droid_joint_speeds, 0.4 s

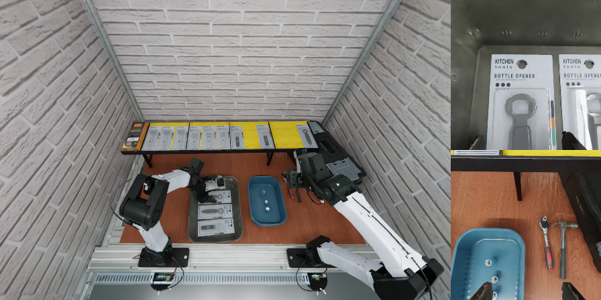R joints 25 58 60 -52 15 16, 268 -227 237, 66 3 -75, 6 -100 1, 60. L joints -19 99 50 -27 33 62, 271 112 35, 1 -58 -81, -100 -5 2, 59. Camera -124 61 886, 63 -1 -78, 0 -100 1

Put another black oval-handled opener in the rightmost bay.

[0.00, 0.00, 0.00, 0.00, 0.00, 0.00, 0.32, 0.00, 0.06, -0.02, 0.08, 0.00, 0.00, 0.32]
